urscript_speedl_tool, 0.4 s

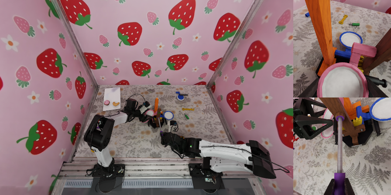R 99 755 304, -42 63 66, 87 48 9, 15. L 17 783 477, 84 47 25, 33 -9 -94, 70. Camera 886, -1 78 63, 100 1 0

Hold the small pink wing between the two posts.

speedl(in_tool([0.009, -0.002, 0.011, 0.01, 0.02, -0.01]), a=5) # right
rq_move(255) # right
speedl(in_tool([0.002, 0.000, 0.001, 0.00, 0.00, 0.00]), a=5) # left
rq_move(180) # left
